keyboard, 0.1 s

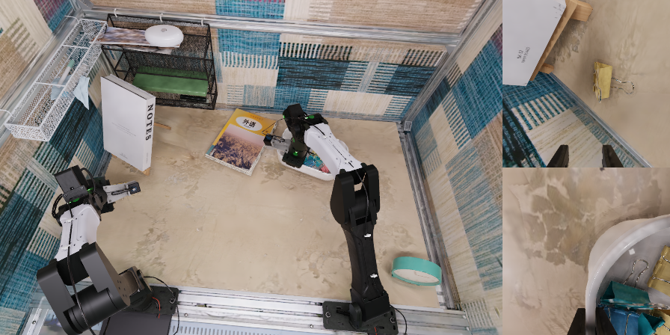R 154 865 557, -4 99 15, 42 -12 90, 7. L -435 812 417, -17 75 64, 20 66 -72, 25. Camera 928, 1 85 52, 100 -1 0

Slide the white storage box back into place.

R> w2 e1 x5
